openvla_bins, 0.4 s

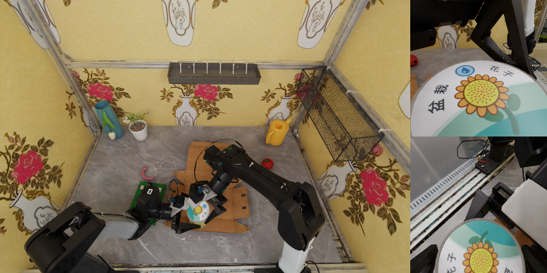R -22 252 665, -57 81 13, -68 -56 47, 86. L -26 282 700, 99 14 7, -6 75 -65, 73. Camera 845, 1 -66 -75

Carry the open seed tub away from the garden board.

128 126 126 128 128 128 247 128 127 127 128 129 128 93
